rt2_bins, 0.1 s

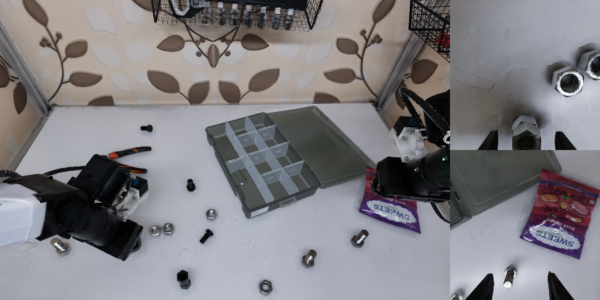R 296 -345 142, 40 -6 -91, -14 -99 0, 50. L 254 187 30, 20 -9 -97, -42 -91 0, 50. Camera 10 -13 571, 68 -2 -74, -3 -100 0

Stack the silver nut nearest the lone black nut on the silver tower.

0 128 128 128 128 128 128 121 128 128 131 128 128 128 116
